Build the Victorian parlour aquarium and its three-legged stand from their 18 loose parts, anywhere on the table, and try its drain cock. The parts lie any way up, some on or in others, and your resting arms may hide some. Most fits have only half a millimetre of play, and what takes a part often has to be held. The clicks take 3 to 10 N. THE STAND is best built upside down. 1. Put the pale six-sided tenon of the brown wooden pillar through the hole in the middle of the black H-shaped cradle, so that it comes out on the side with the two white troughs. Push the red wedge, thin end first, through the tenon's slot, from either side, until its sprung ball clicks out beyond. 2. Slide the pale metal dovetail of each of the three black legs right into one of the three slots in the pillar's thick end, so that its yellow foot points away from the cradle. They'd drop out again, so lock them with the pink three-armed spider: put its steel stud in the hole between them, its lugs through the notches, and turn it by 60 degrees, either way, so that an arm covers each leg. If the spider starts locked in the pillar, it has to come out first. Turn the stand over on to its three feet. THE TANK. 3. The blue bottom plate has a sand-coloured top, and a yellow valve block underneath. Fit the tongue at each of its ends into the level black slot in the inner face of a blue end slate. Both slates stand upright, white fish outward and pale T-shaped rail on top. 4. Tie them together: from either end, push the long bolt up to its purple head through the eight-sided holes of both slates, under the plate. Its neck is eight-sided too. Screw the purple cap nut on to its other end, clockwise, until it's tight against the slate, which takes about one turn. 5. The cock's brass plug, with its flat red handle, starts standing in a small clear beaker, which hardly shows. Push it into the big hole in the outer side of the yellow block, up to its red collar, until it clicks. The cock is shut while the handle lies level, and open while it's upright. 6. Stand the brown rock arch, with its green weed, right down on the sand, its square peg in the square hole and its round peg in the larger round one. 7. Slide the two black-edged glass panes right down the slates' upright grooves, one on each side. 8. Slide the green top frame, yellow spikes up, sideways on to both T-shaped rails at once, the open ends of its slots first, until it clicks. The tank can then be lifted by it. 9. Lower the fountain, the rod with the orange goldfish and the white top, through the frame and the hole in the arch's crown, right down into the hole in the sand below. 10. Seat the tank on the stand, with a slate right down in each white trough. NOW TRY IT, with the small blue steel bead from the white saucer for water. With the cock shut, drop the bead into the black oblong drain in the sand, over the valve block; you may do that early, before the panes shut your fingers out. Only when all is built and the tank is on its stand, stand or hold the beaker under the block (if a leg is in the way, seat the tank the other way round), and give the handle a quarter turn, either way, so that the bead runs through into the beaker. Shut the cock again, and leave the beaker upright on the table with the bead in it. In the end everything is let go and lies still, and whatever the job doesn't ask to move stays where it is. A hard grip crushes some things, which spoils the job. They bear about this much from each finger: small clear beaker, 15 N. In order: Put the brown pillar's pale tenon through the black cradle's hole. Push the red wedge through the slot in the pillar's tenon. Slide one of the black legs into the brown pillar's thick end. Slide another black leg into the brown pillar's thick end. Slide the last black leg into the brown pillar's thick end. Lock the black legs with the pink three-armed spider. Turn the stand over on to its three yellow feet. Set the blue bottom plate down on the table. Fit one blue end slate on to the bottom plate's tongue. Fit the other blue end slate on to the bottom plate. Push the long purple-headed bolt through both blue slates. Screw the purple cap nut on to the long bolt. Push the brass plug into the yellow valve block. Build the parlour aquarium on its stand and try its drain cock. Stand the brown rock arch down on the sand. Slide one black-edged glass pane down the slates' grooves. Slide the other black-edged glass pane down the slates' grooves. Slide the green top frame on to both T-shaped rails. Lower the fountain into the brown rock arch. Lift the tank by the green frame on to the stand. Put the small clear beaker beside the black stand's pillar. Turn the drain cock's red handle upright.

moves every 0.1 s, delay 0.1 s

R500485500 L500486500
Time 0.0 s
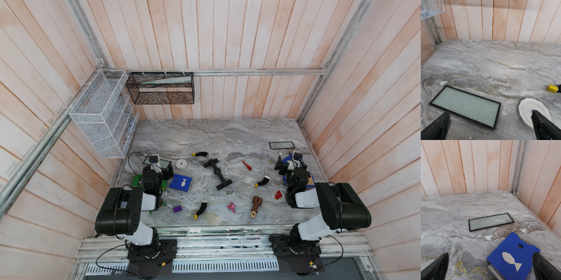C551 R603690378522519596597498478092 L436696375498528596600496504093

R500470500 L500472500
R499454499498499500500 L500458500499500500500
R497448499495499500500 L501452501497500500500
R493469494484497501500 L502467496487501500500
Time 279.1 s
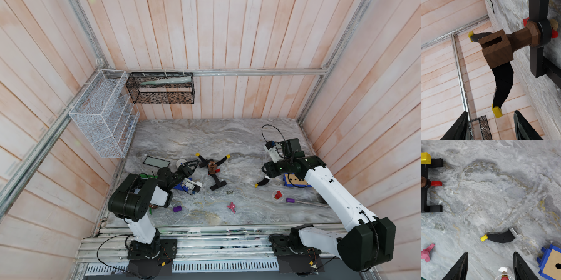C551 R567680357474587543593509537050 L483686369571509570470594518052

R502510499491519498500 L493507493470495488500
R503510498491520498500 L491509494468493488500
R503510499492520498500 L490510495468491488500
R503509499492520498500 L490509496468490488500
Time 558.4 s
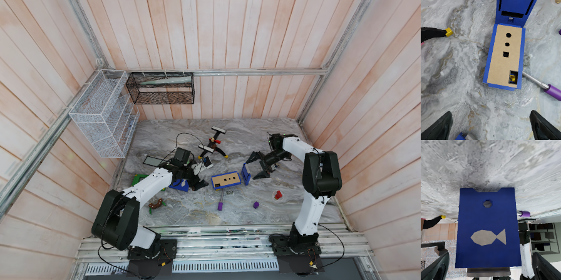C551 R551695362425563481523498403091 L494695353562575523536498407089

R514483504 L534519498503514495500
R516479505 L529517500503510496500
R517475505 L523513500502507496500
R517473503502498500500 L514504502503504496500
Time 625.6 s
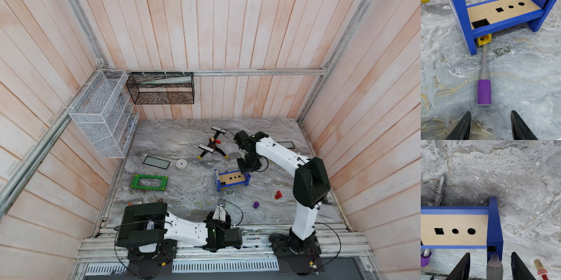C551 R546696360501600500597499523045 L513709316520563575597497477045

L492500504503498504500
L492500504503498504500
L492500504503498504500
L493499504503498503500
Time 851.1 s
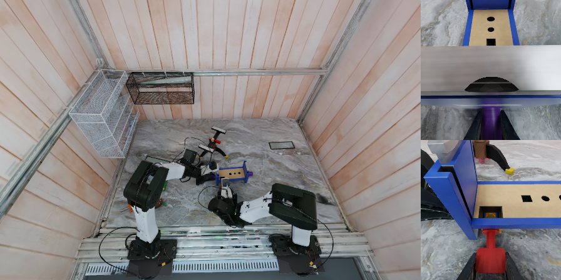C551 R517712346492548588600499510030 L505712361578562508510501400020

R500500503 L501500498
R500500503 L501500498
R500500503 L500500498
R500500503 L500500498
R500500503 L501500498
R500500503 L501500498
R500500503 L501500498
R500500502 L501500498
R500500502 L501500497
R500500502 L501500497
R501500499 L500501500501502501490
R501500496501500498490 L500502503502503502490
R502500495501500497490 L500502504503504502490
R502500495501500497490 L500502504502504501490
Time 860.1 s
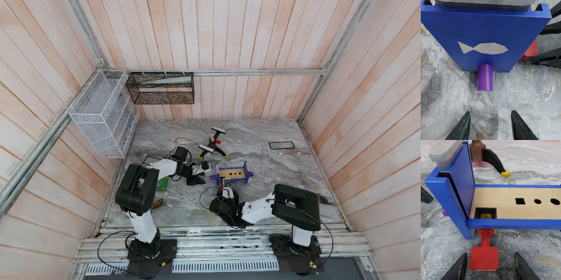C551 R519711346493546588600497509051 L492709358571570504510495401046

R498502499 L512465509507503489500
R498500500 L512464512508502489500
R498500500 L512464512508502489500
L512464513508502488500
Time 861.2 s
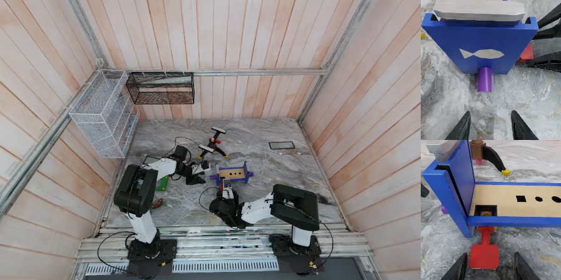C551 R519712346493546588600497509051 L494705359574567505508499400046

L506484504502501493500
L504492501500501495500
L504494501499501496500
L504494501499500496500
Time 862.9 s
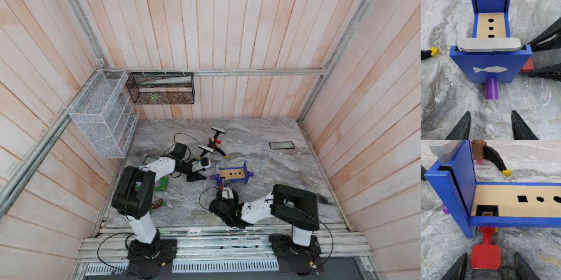C551 R518712345493547588600498509051 L494702361576565507508501400046

R502493487 L482488514488486510500
R505489485 L478489516486483513500
R507484482 L475493512483481515500
R510480480501503499500 L473498509481480516500
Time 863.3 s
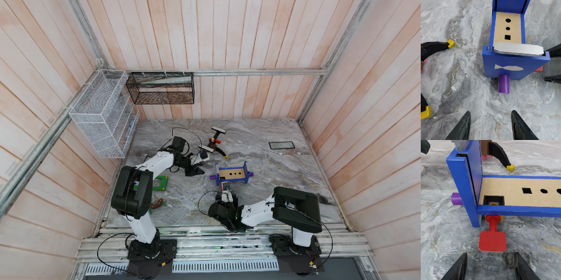C551 R517712341490548587599498512051 L491696367570571511519496402046

R519477488498503495500 L472503508481480517500
R528476496494503490500 L471506508481479517500
R537476506490502487500 L470512508480479518500
R540480512485500484500 L470514508480478518500
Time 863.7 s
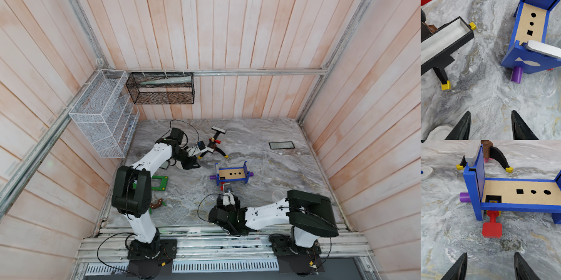C551 R519705336490551585599498513052 L484691372557581514537490408046

R544484514482497483500 L469515508481478519500
R544487513480493482500 L469515508482478519500
R543486510479489484500 L469517507483479519492
R542485509479486486500 L470518507483479518492
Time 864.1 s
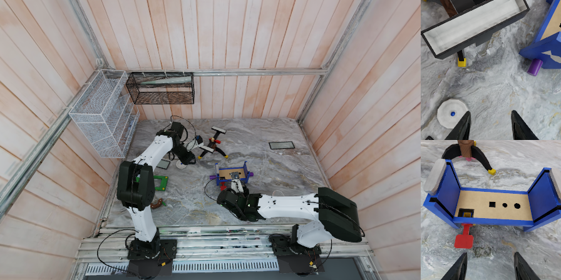C551 R532696343497566575599490513052 L476691378538592512558487420043

R530491504483487489500 L476517502486484514495
R528491503484485491500 L477517501487485513500
R529490503484484493500 L478516501488485513500
R528488505487486495500 L481515503490487512500
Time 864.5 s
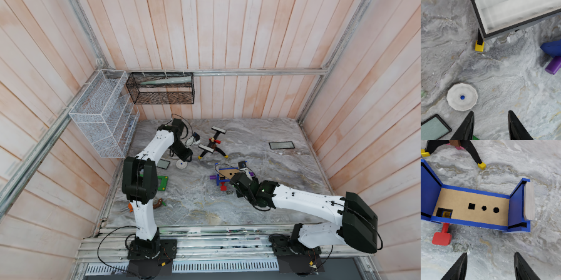C551 R542692347495577564596487523052 L470693380526596508570488429038

R529482506489484499500 L480516504491487512492
R527482505490481500500 L479517503491486513492
R527484505491482501500 L480516503491487512500
R525481506494480502500 L479518504491486513495
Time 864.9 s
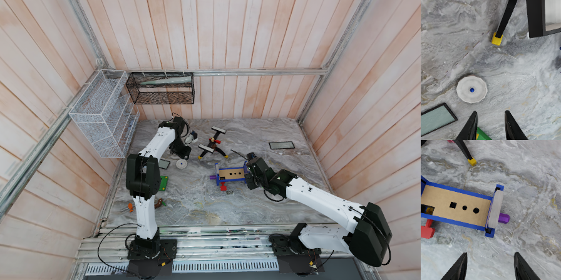C551 R551686351490582557595490531052 L467694383517598507577491436031

R521481505496479504500 L478519504491487513495
R521481505498480504500 L479520503492487513500
R511485501499483504500 L483518500493490511500
R506487499500484504500 L487519497493492508500
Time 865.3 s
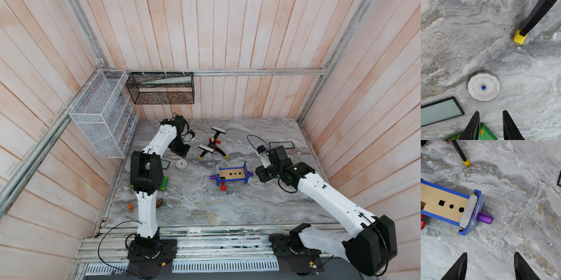C551 R562681356481583552590494543052 L462697386506600504584497445026

R505488498501485504500 L490519497494494506500
R508487500502488504500 L492520497495495505500
R507486501503489504500 L493519497495496504500
R504487500503490504500 L493519497496497504500
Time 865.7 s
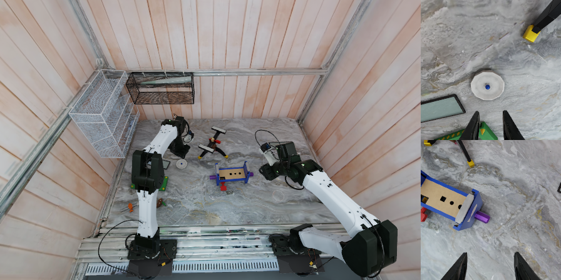C551 R565679357474583549586497551052 L461699386503600503585499448026

R504488500503491504500 L494521497496497504500
R503489500503492504500 L493522496495497504500
R504488500503493503500 L494523495495497504500
R503488500503493503500 L494523495495497503500
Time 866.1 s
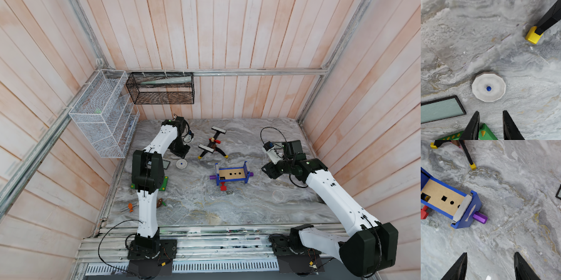C551 R567677358470582549584498555052 L461700387503600504585500448026

R502489499503494503500 L494522495495497503500
R500492498502495503500 L494520495495497503500
R498494497501496502500 L494518496495497503500
R498494497501497502500 L494518495495497503500
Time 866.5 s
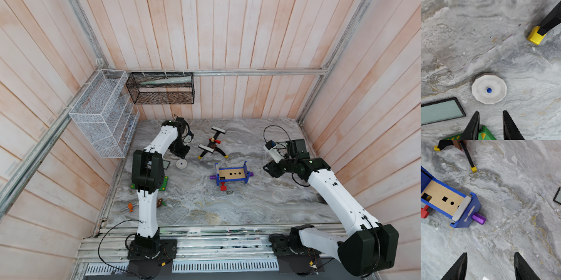C551 R568676359468581550582498557052 L461701387503600504586500448026

R499494498501497502500 L494518494494497503500
R499494498501497502500 L495517494495497503500
R499494498501498502500 L495517494495497503500
R499495498 L495517494495497503500
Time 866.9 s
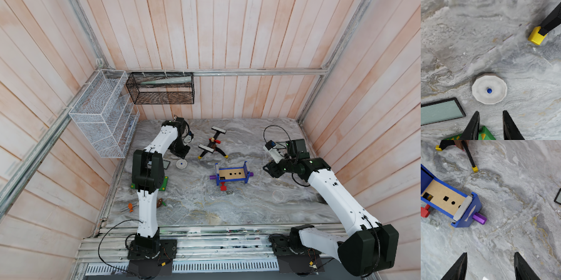C551 R568676359467580549582498557052 L461701387503600504586500449026

R499495498 L495517494495498503500
R499495498 L494517494495498503500
R499495498 L495515495495498503500
R499495498 L496512496496498503500
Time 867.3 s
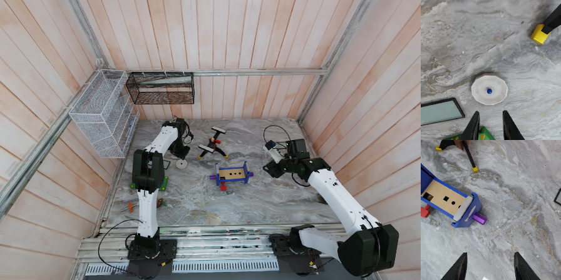C551 R568676359467580549582498557052 L461702386502600502586500449026

R499495498 L496511496496498502500
R499495498 L496510496497498502500
R500495498 L496510496497499502500
R500497499 L496510496497499502500
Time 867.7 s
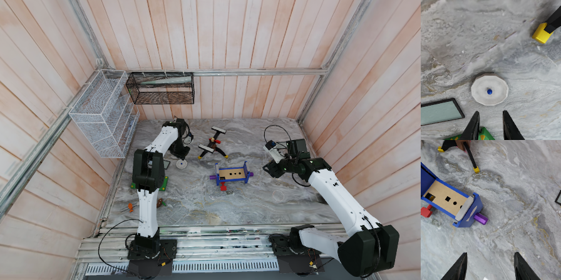C551 R567675358466580549582499558052 L460703386502600502586500449026

L496509496497499502500
L496509496497499502500
L496509496497499502500
L496509496496499502500
L496509496497499502500
L497509496497499502500
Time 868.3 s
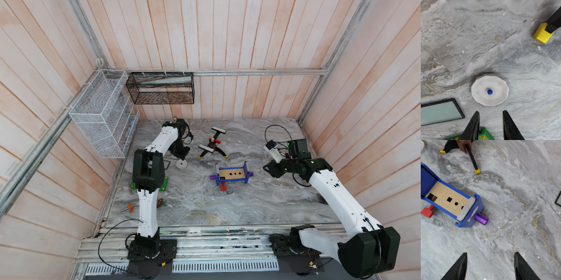C551 R567675358465579550581499558052 L460703386501600502586500449026

L497507496497499502500
L498507497497499501500
L498507497497499501500
L498507497497499501500
L498506497497499501500
L498505497498499501500
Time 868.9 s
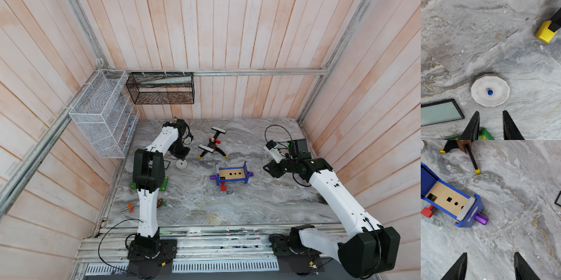C551 R567675358465579550581499558052 L460704386501600501586500449026

L498504497
L498503497
L498503497
L498503497
L498503498
L498502498
L498502498
L498502498
L499502498
L499502498
L499502498
L499502498
L499502498
L499502498
L499502498
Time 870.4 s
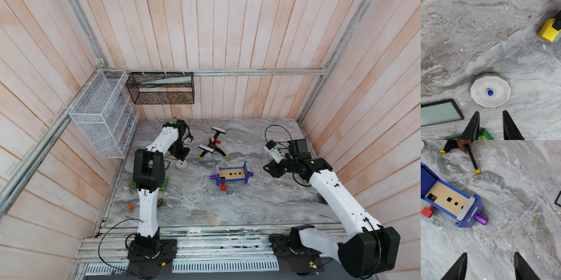C551 R567675358465579550581499558052 L460705386500600500587500450026

L499501499
L500501499
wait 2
L499507499
L499514500
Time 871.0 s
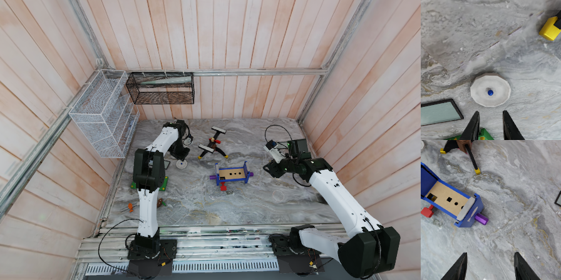C551 R567675358465579550581499558052 L460705385500600500587500450026

L499518501
L499517504
L499514505
L500509505
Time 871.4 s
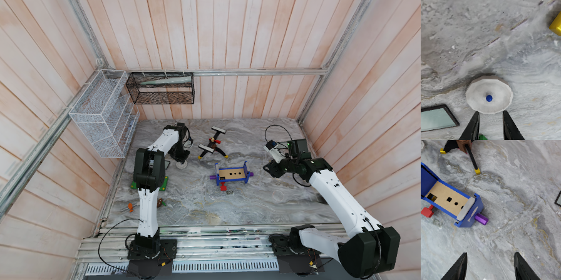C551 R567675358465579550581499558052 L459710384500600498587499450026

L500508505
L500508505
L500510504
L500511503
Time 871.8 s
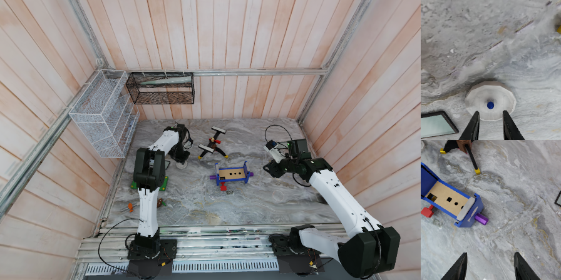C551 R567675358465579550581499558052 L459712385500600499587499451026

L499510503
L499507503
L500504503
L500502503
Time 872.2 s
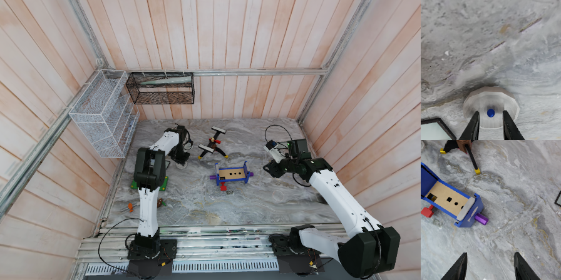C551 R567675358465579550581499558052 L459715385500600499587499451026

L500501502
L500501502
L500501502
L500501502
L500501502
L500501502
L500501502
L500501502
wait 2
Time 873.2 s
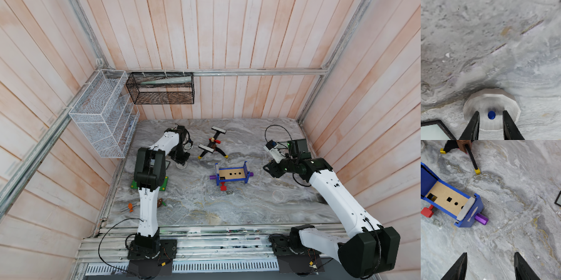C551 R567675358465579550581499558052 L459715385500600499587500451026

hold
hold
hold
L500500500500500500474
L500500500500500500474
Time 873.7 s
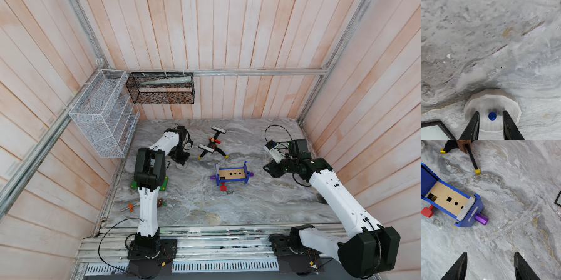C551 R567675358465579550581499558052 L459715385500600499587500451009

L500500500500500500491
L500500500500500500494
L500500500500500500494
L500500500500500500494
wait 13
R515499497497505498500 L500493500
R530498494494511496500 L500486500
